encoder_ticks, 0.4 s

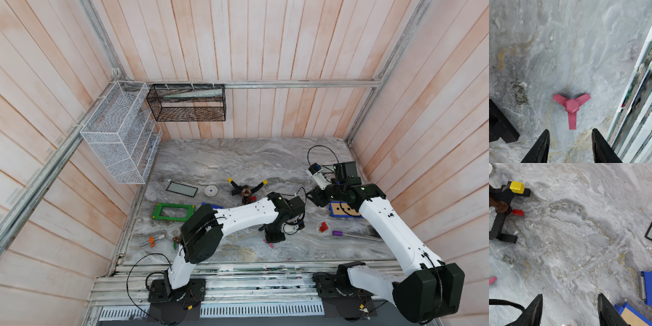R joints 9 67 57 -44 -15 -21, 297 -217 178, 51 34 -79, 56 -83 0, 52. L joints -65 116 95 -68 0 18, 166 -50 72, -1 -1 -100, -99 -13 1, 41. Camera -117 59 880, 63 -1 -78, -2 -100 0
2146,2813,2695,1542,1877,1808,52,1313,3373,3132,1274,2051,2250,41

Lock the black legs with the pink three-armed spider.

2146,2813,2695,1542,1877,1808,53,1306,3396,3116,1311,2047,2235,40
